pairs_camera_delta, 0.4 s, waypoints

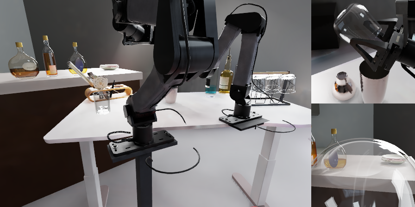R 65 -262 891, -71 -47 53, 67 -22 71, 83. L -31 -256 652, 38 -7 92, 92 12 -37, 92. Camera 276, 0 -95 -30

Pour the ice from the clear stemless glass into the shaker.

R: position x=+4 y=+7 z=+0 rotation rx=+0.8 ry=-0.4 rz=-0.5 grip=-41 | L: position x=+0 y=+0 z=+0 rotation rx=-0.1 ry=+0.1 rz=+0.0
